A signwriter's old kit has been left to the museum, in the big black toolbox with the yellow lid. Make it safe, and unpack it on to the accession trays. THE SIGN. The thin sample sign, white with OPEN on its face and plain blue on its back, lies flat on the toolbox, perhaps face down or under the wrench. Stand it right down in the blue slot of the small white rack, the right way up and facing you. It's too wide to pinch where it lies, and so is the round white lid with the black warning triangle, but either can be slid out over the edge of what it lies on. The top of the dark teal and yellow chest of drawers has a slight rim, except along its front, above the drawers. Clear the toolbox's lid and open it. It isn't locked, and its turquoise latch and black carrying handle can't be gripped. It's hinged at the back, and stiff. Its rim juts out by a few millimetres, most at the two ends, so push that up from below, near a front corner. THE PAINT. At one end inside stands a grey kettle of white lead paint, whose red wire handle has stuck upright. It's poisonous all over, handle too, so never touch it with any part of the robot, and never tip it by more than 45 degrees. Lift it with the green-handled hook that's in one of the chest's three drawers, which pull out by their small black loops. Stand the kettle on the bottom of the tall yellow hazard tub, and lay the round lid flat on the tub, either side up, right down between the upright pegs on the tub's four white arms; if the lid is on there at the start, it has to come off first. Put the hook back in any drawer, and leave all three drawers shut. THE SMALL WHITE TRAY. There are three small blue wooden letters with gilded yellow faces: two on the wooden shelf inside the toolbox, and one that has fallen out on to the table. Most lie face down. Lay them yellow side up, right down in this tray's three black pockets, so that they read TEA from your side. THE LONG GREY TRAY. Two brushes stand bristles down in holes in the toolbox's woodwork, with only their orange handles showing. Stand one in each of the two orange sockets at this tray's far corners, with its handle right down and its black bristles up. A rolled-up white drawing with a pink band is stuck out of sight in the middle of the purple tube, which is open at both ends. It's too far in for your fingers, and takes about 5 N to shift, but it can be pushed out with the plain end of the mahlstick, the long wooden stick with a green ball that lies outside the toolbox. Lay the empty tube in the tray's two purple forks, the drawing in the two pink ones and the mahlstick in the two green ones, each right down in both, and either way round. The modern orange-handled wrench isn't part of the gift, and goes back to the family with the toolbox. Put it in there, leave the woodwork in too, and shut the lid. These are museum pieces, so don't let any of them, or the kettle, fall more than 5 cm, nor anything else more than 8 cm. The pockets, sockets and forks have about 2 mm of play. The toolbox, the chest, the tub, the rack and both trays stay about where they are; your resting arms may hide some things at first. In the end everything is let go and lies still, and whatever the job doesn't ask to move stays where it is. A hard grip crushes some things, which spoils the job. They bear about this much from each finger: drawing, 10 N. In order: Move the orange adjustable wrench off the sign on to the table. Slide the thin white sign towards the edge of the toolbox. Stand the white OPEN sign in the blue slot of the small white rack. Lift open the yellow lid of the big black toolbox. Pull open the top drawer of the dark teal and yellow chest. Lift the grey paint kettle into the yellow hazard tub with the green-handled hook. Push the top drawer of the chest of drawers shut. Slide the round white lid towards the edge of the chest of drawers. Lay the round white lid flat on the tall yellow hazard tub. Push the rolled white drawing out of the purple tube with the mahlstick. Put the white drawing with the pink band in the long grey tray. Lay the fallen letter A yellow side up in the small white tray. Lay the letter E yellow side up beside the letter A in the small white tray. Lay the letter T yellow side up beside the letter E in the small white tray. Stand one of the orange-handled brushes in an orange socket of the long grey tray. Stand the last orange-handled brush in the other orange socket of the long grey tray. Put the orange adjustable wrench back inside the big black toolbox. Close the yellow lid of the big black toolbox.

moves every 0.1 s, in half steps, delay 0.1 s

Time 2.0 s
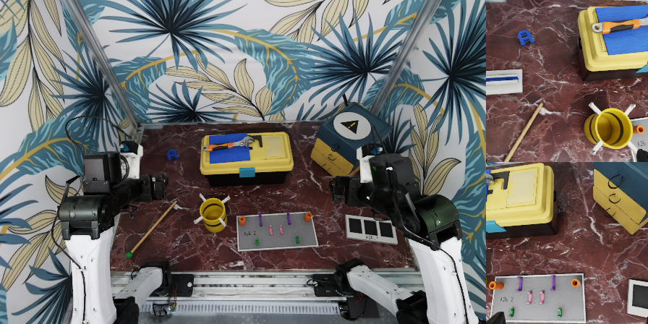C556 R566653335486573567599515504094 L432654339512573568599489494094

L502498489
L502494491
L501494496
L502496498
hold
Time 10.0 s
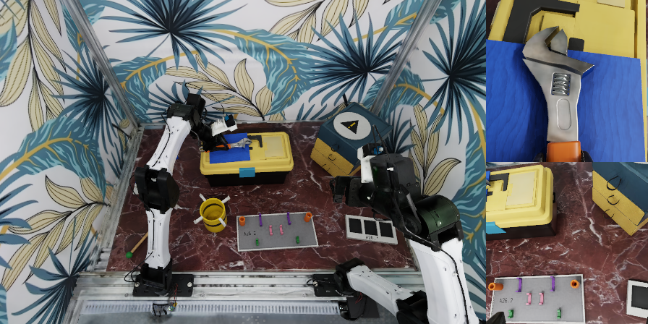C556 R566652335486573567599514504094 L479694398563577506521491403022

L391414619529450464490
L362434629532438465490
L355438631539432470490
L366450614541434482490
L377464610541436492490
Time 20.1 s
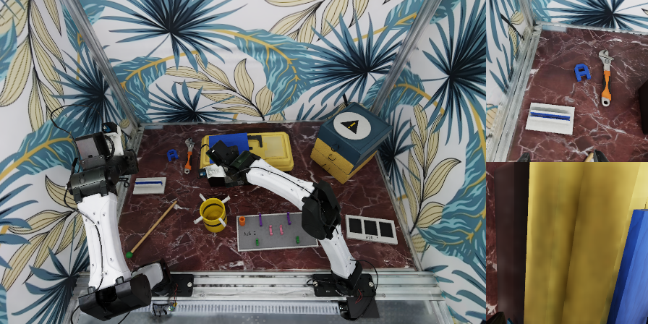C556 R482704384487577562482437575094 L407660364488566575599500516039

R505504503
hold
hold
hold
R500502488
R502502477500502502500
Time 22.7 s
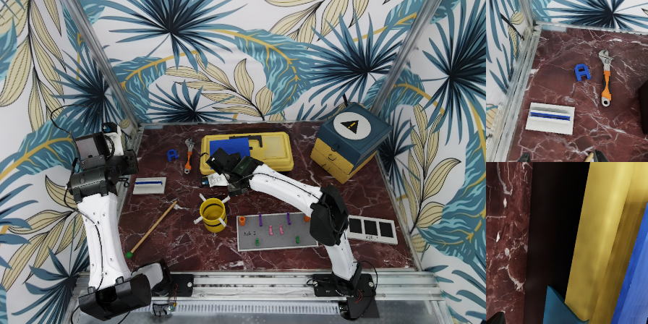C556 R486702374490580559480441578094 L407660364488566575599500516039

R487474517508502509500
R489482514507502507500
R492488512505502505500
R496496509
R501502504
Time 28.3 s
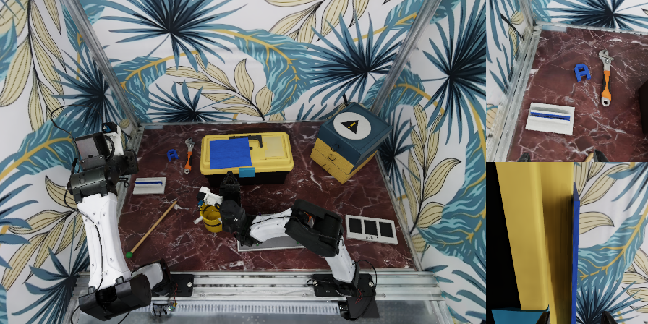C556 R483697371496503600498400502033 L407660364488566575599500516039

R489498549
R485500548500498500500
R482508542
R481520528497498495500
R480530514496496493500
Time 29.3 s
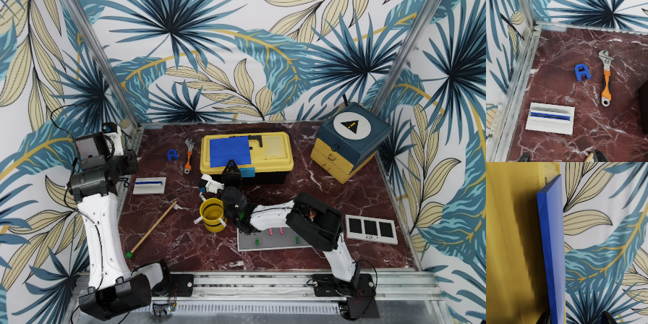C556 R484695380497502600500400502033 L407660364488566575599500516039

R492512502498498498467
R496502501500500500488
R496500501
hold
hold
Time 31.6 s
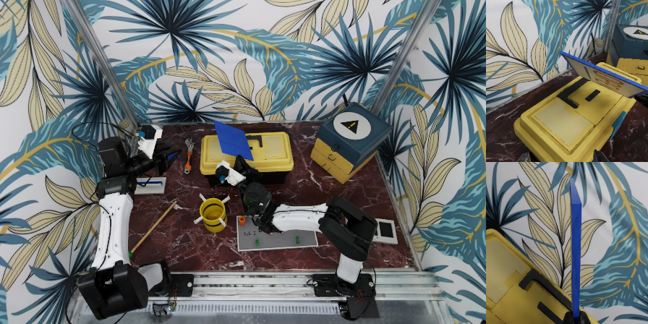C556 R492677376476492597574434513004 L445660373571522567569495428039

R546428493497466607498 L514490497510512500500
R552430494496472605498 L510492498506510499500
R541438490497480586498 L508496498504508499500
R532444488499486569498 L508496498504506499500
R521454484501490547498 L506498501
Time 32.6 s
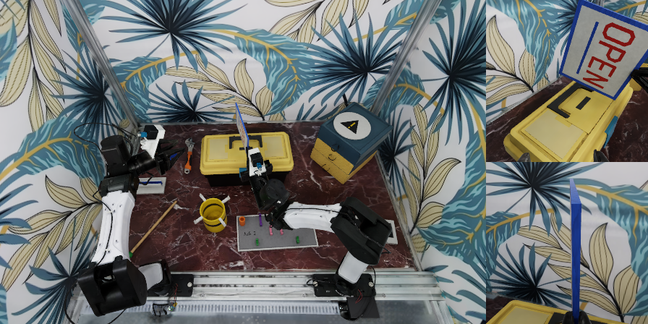C556 R499668377471480593596495529004 L447659373576518563564498423039

R514476489505498507498
R509486494503498505498
R504498497
R500504502
R500504502
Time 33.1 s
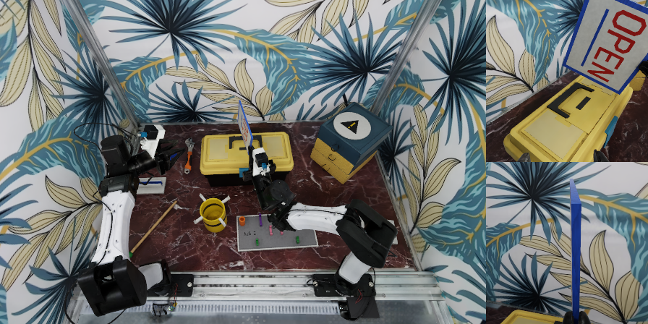C556 R501665376471476593595499530004 L447659373576518563564498423039

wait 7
R492498502494496524498 L496494493480486483500
R488494502487490547498 L495488487463470467500
R474486503481486571498 L501474475456450452496
R465480507480484584498 L506458470459436445500
R453476507477482592498 L513450471465432436500
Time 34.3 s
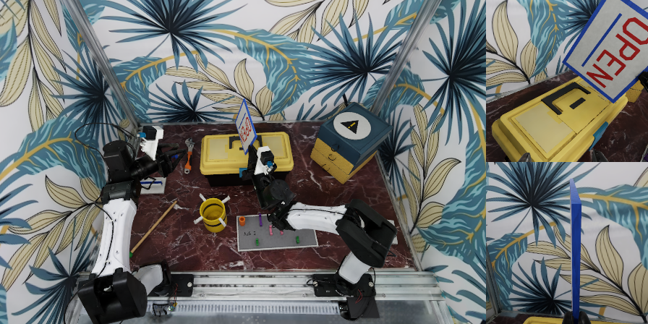C556 R500663377472475593591525534004 L450658368568518571573474437036

R448480506476480596498 L510450480469430427500
R450480506477480598498 L502458489469434416500
R452482505475480599498 L491460498470436412500
R452484505475480599498 L479458506473436414500
R452486505474480597498 L473456509475436417500
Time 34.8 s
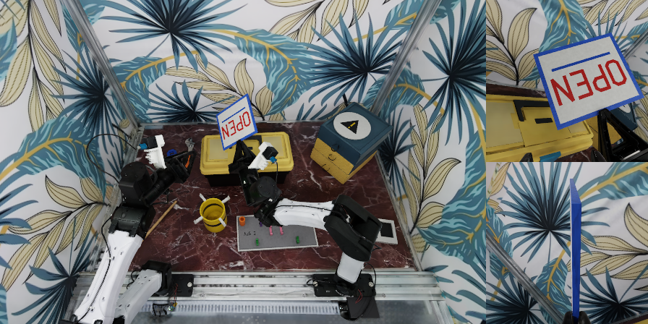C556 R491658377475472593556574537004 L459651361551509586567434467036

R448488506474480597498 L478458511481448434500
R446494507472480593498 L484456509488460447500
R444498507471480591498 L478458511495470466500
R444502507471480591498 L475464509500478478500
R444504507472480587498 L476470505503484485500
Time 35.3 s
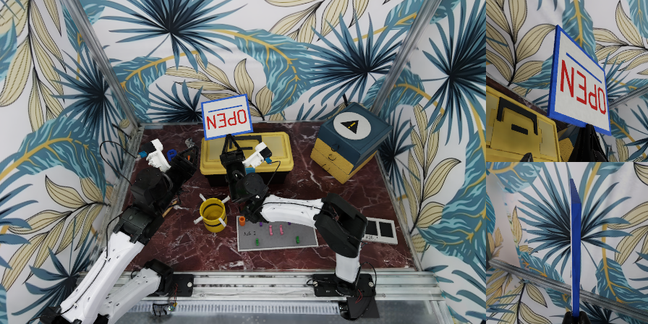C556 R484652378480470593503595531004 L460649362536507593552416486036

R442506505474480585498 L484472501504490491500
R448506504478482565498 L488472500505494493500
R451504501483486550498 L489472498505496493500
R464512501487492527498 L492476500505496495500
R472518502490496512498 L496484499
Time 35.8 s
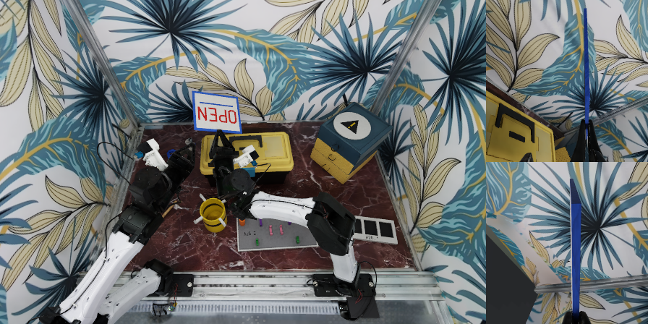C556 R477648379484471594456588519004 L458647362533506594550414488036

R476524501492498502498 L498492498
R478524500493500497498 L498494500
R478524500495500495498 L500496500
R478522500495500495498 L500496498
R480520500497500495498
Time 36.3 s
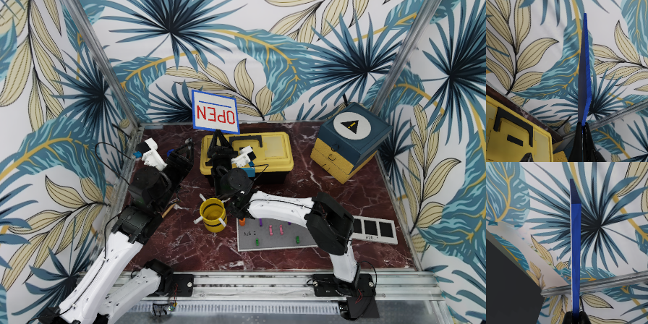C556 R475649379484473595451586516004 L458646363531505595549414488036

R487512498
R496502499
R502496500
R502494502
R502496500
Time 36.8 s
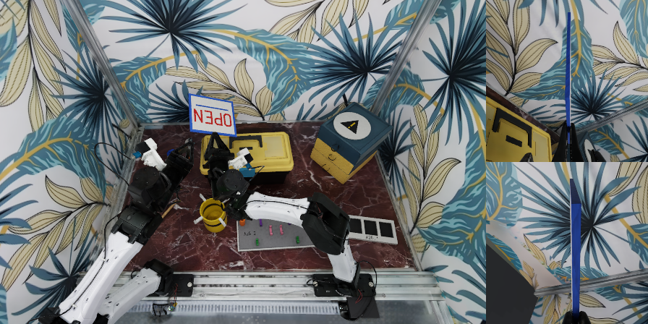C556 R474651379483474595453587515004 L458645362531504595549414488036

hold
hold
hold
L508494519504502499500
L516488538505504497500
L518488547505502497500
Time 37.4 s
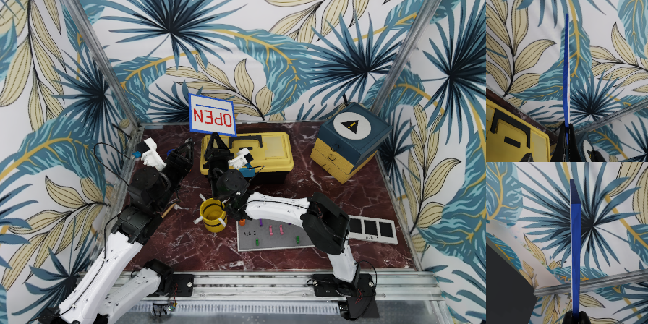C556 R474651379484474595453587516004 L458644363532502595548413486036

L518492549
L514496542
L511490535
L509484535505502497500
L512490538
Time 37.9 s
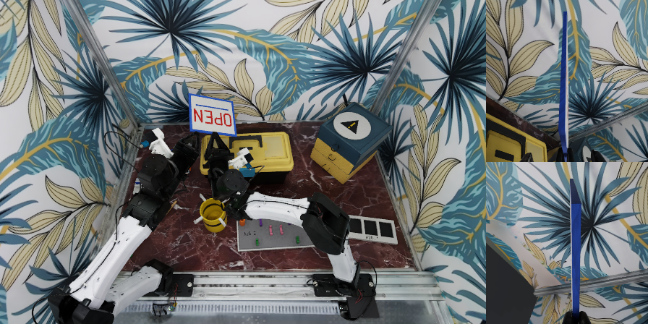C556 R474651379484474595453587516004 L461644372532502595548413485036

L512500542
L514504542500500500500
L510500529
L503496516
L499494506
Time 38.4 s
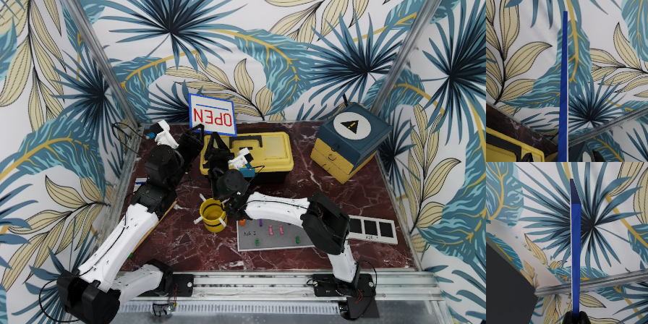C556 R474651379484474595453587516004 L464645379532502595548413485036

L499496504
L499498504
L499500504
L499502504498500500464
L499502504498500500464
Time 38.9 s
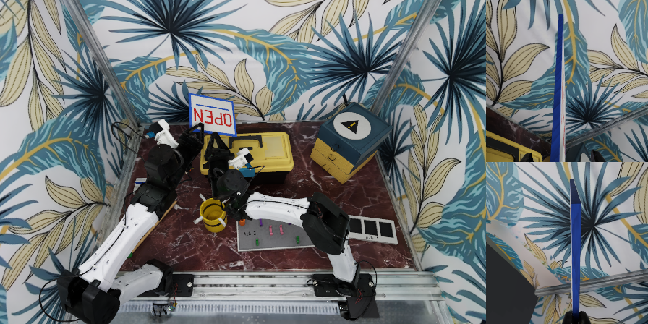C556 R474651379484474595453587516004 L463644379532501595547413485015

L501504504498500500485
R498504500
R496504501
R496504501
R496502501
R496502501
R496502499
R496502499
R496502499
R496502499
R496502499
R496502499
R496502499
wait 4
R498502498500500498520
R498502498500500498520
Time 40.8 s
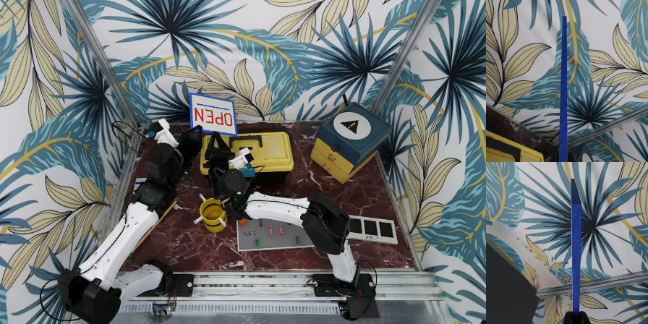C556 R474651379484474595452586516005 L463644379532502595548413485004

R500500500500500500515
R505496503
R509496504 L500496498
R509496504
R509496504
R507496505
R507496503
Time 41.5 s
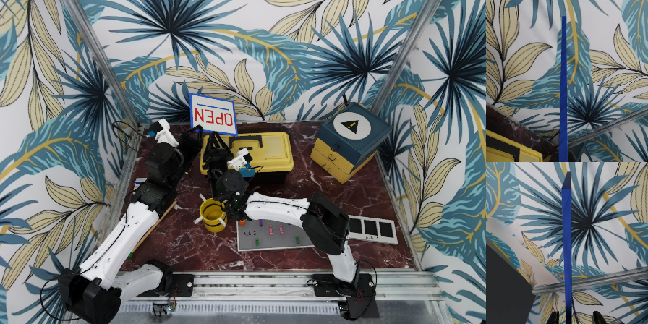C556 R473651378482474595454587515022 L463645380532502595547413486004

R504496501
R504498501
hold
hold
hold
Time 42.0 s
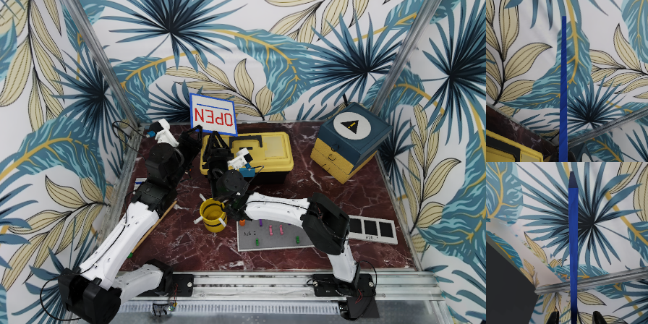C556 R473651378483473595452587516022 L463645380532502595547413486004

hold
R509506476 L493524495493508526497
R517510450500504502500 L488552492484514552497
R523536432497496474500 L468564492478516576497
R524552418492486449500 L456570492474518587497
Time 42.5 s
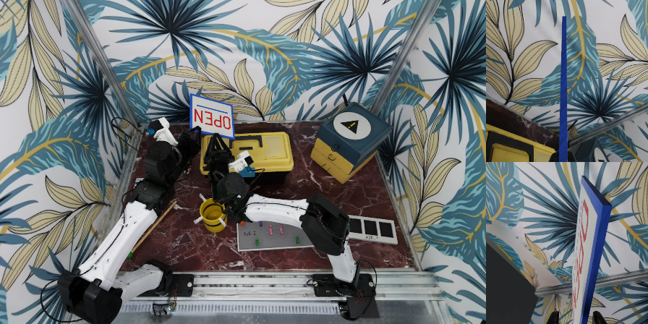C556 R474654376483475595454588515022 L462646380533509594558420487004

R565534436490480429500 L443572491472520593497
R594516461490478416500 L440582494468524596497
R611516474488474409500 L438596494462526597497
R615532483486472401500 L433604493458528596497
R608558481483470393500 L433604491454530595497
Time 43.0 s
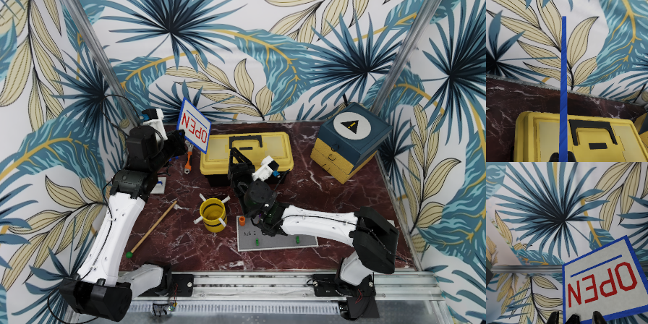C556 R491655365468489594491599508022 L448652380527536589591460488004

R601576476478466388500 L433598489453532591497
R600582472477466386500 L435598488450536587497
R606582469476466389500 L432600487448538586497
R608570468479466392500 L432600485445540584497
R611552466479464396500 L433600483443540583497
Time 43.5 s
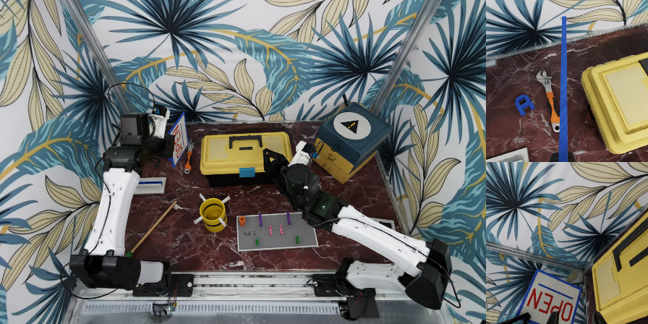C556 R515658364459520589547588502022 L435663382514566573596508474004

R613540465482464400500 L435596480440542579497
R617536463482466400500 L435594478438542578497
R617536463482466400500 L434590476435544574497
R617534463483466402500 L435586472433544572497
R616528467483468405500 L437580470430546571497
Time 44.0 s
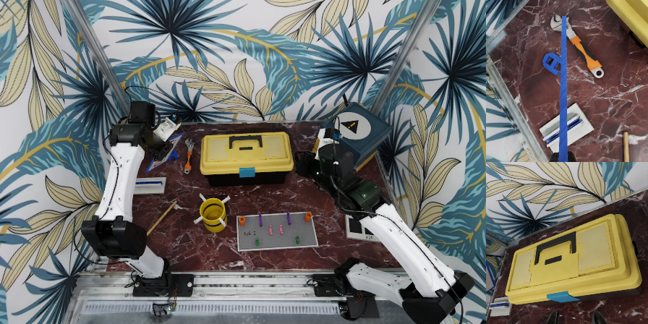C556 R543659363470551581590543506022 L424677384491588547571539441004

R613524472482472410500 L441576469430548569497
R592520480484478428500 L443570469428548567497
R575516485487486445500 L445566470425548566497
R542514486491488467500 L448558474423550566497
R520510486495492483500 L446552474421548565497
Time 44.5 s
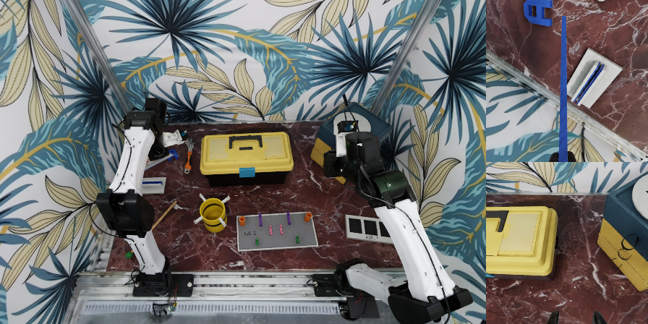C556 R562659362489564576599503512022 L415688385465591522534534412004

R504508489496494493500 L455552478428542557497
R500504492 L464554483434536548497
R500502492 L472560481446526537497
R500500492 L476562484457520529497
R501500494 L480566473463512520497
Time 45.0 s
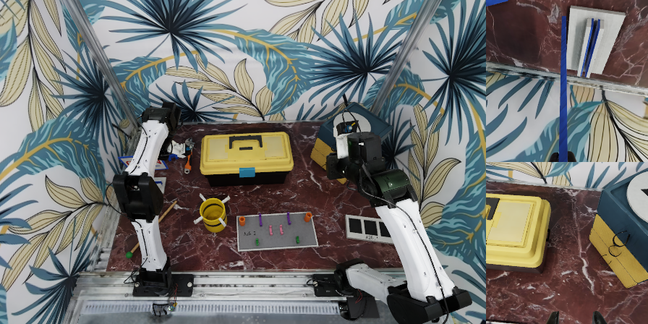C556 R562660361490566574599499515022 L410696387447584508507514401004

R501500494 L484574469466506515497
R501498496 L488560470472502512497
R502498498 L491542473475500509497
L491528475479500508497
L491524473479500508497
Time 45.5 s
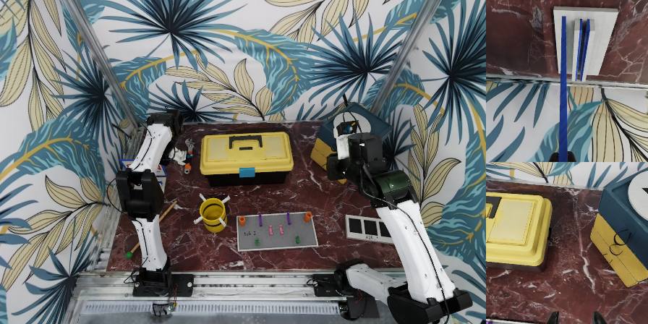C556 R562660360489566575599499515022 L409702386444583504503508400004

L491524473479500508497
L491524473479498508497
L493522473481498508497
L495516476485498505497
L497506482490498502497
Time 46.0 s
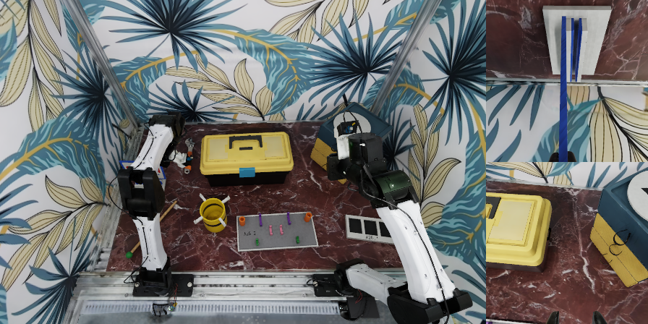C556 R562660360489566575599500515022 L408705385442582500503502400004

L500498490
L501498496
hold
hold
hold
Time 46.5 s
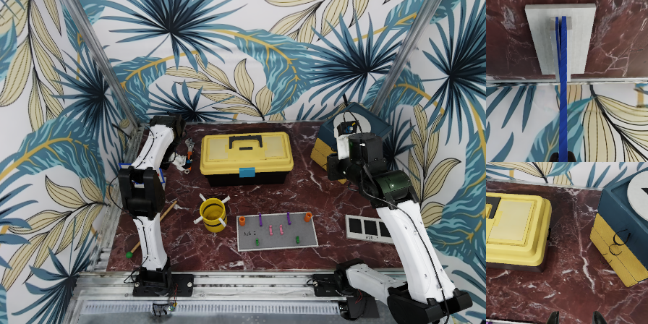C556 R562660360489566575599500515022 L408705383442581496504498400004

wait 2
L499502504
L497504507
L498506509
L496508511502502500497
L494510513504502499497
L495512517508502500497
